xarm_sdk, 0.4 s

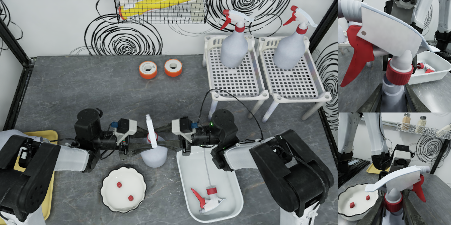R 316 28 166, -5 100 1, 99 5 16, 31. L 324 47 126, 2 -100 -8, -100 -2 -1, 34. Camera 6 1 845, 50 -1 -87, -2 -100 0
right.set_servo_cartesian([316.5, 27.5, 166.2, 86.5, -80.9, -173.8])
right.set_gripper_position(295)
left.set_servo_cartesian([324.2, 47.4, 125.8, -173.2, -85.5, -95.6])
left.set_gripper_position(324)

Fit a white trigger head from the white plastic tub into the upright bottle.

right.set_servo_cartesian([317.2, 27.6, 159.9, 86.6, -79.3, -173.9])
right.set_gripper_position(235)
left.set_servo_cartesian([325.0, 46.5, 123.9, -186.1, -84.9, -81.9])
left.set_gripper_position(258)
